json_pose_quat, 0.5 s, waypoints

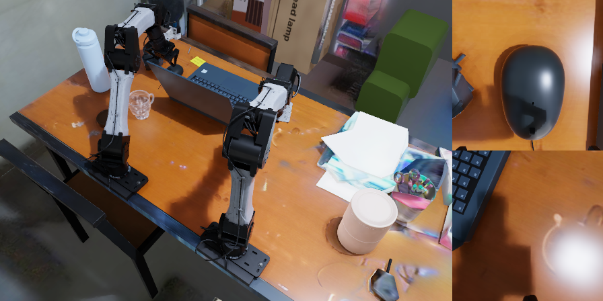R 401 -95 136, 39 27 -88, 42 -90 -9, 0. L 469 434 87, 23 1 -97, 2 -100 -1, 81. Camera -383 -480 1014, 51 37 -77, 59 -81 0
{"right": {"position": [0.401, -0.095, 0.136], "rotation": [0.096, -0.949, -0.196, -0.228], "gripper": 0.000}, "left": {"position": [0.469, 0.434, 0.087], "rotation": [0.006, -0.993, -0.007, -0.118], "gripper": 0.081}}

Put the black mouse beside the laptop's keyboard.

{"right": {"rotation": [0.096, -0.949, -0.196, -0.227]}, "left": {"position": [0.454, 0.438, 0.126], "rotation": [0.004, -0.992, 0.000, -0.124], "gripper": 0.082}}
